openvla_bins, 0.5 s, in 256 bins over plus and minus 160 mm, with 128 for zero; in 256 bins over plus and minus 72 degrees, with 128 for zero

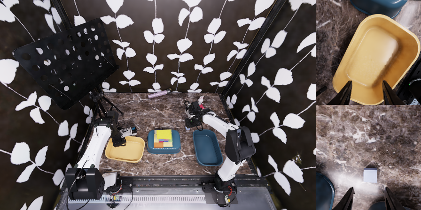R 233 147 948, -11 39 91, 96 -20 20, 47. L -215 224 794, 17 55 82, 34 74 -58, 50. Camera 899, 2 -62 -78

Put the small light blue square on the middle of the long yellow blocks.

127 129 128 128 128 128 127 128 128 128 128 128 128 135
